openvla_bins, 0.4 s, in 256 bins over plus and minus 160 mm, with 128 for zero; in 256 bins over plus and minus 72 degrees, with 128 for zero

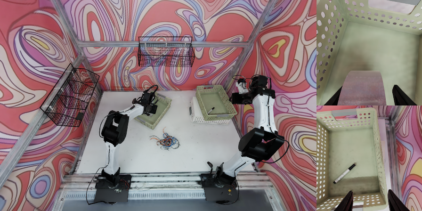R 485 -38 826, -1 4 100, 100 1 0, 49. L -54 20 1023, 19 4 98, 95 26 -20, 65. Camera 879, 0 -63 -78

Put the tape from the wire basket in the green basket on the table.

128 128 128 128 128 128 140 128 127 128 128 128 128 183
